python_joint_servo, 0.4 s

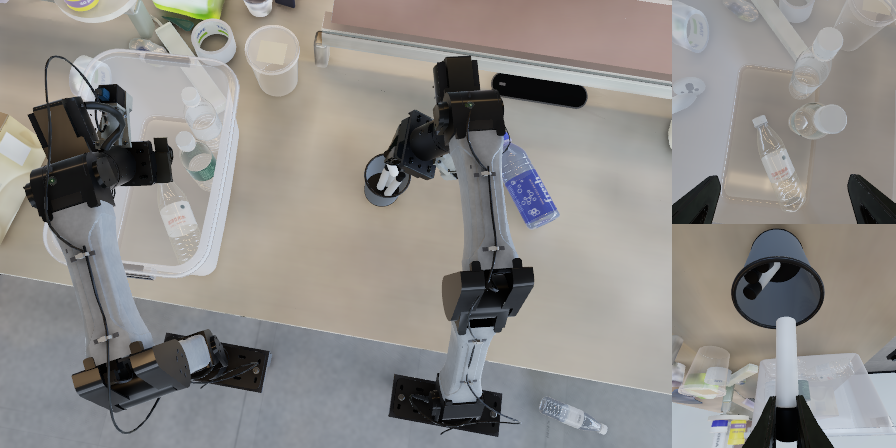R joints 14 126 131 -88 -29 109, 408 -44 198, -1 50 -87, -100 4 4, 15. L joints 29 83 90 -69 12 14, 313 363 265, 51 4 -86, 19 -98 6, 92. Camera 60 -4 1064, 24 4 -97, 17 -98 0
right.servo_j([0.243, 2.197, 2.282, -1.533, -0.513, 1.896])
right.gripper.move(0.015)
left.servo_j([0.508, 1.454, 1.579, -1.200, 0.214, 0.247])
left.gripper.move(0.092)

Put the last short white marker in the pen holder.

right.servo_j([0.240, 2.181, 2.171, -1.452, -0.575, 1.924])
right.gripper.move(0.000)
